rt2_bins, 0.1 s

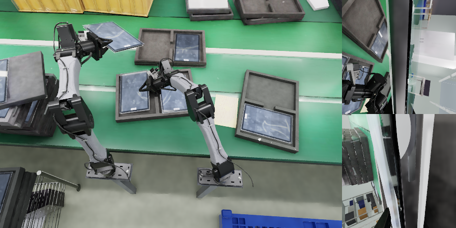R 431 150 48, -12 86 -49, 7 -49 -87, 26. L 488 271 328, 71 -63 -33, 28 -18 94, 9. Camera -195 -30 963, 47 2 -88, 6 -100 1

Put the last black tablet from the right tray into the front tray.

0 131 127 132 127 123 129 154 128 128 128 128 128 128 255
